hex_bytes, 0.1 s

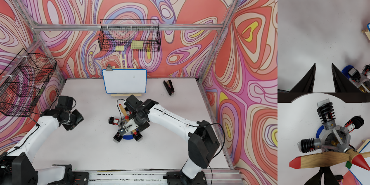R -16 735 370, -19 97 17, -56 -25 79, 0. L -352 754 403, 2 93 38, 73 -27 63, 37. Camera 881, 0 77 64, 100 0 0

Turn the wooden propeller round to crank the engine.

8408098007FF7FC812FFF800800800800800800930
